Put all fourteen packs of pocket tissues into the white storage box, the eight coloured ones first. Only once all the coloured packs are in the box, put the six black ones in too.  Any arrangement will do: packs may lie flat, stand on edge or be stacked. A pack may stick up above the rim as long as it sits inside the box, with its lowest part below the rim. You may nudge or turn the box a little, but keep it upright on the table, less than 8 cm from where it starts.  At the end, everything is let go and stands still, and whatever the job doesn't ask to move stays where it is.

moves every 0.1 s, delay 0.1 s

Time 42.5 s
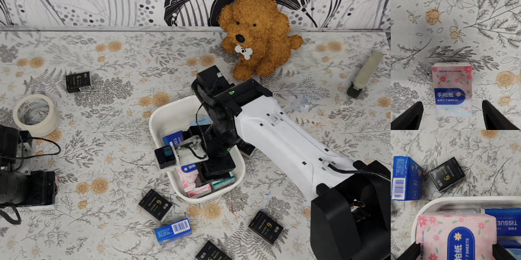C564 R497681319459590482464502593066 L412695310499597522600499509072

hold
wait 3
R503505501502499497490
R505509502503498495490
R505523502503498495490
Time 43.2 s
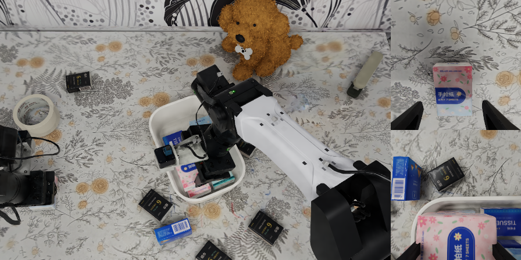C564 R497681319459590483464502593066 L412695310499597523600499509072

R505536502502499496490
R505539502501499496490
R504536502501499497490
R503524504503499498508 L500510502500499500500
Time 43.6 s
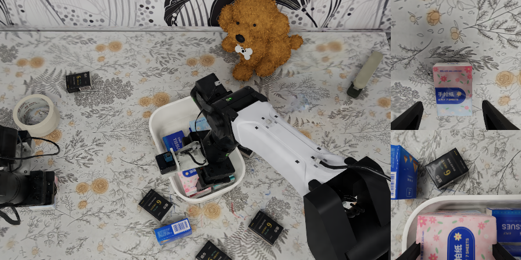C564 R498689318462591482464504593066 L412695310499597523600499509072

R502516504503499498500 L500521504500498500500
R503511503503499498515 L500528505
R503509502502499498515 L500532507
R504506501502499498509 L501524508501498500490
